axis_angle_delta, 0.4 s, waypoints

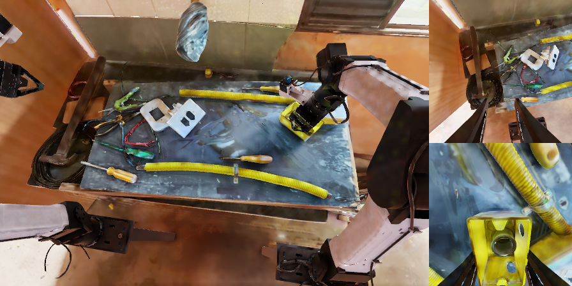R 386 -251 46, 10 11 -99, 76 -65 1, 67. L 288 412 260, 44 -8 -89, -17 -99 1, 45. Camera 30 -72 638, 39 11 -91, 14 -99 -6

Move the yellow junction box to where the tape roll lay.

right position: 0.1 0.1 -0.7; rotation: 0.98 -0.09 0.17 1.7; gripper: 6.1
left position: 0.0 0.0 0.0; rotation: -0.58 -0.81 -0.14 0.1; gripper: 4.6
